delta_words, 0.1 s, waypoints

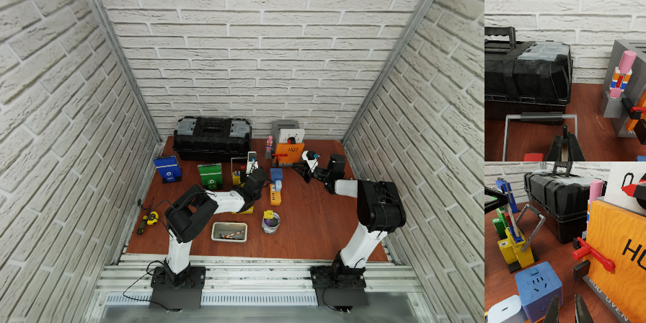R 254 740 558, -82 23 53, 54 -1 84, 13. L 43 704 549, -4 17 98, 100 0 4, 5. Camera 885, 1 78 62, 100 -1 0

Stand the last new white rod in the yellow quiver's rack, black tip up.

R right 2 away 1 tipaway 0 close 1 L down 7 tipleft 1 close 5
